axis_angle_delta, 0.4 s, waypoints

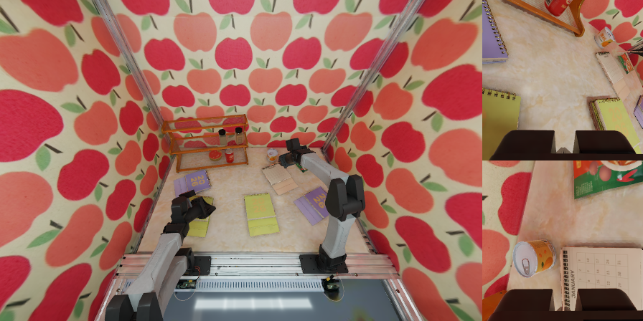R 507 -175 111, 59 -3 -81, -77 -31 -55, 1. L 231 204 72, 70 -53 -48, -15 -77 63, 0. Camera -58 62 799, 65 0 -76, -1 -100 -1

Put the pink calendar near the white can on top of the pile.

right position: -1.7 -1.5 -1.0; rotation: -0.14 0.46 -0.88 9.0; gripper: 0.0
left position: 0.1 -0.1 0.0; rotation: 0.90 0.41 -0.14 0.4
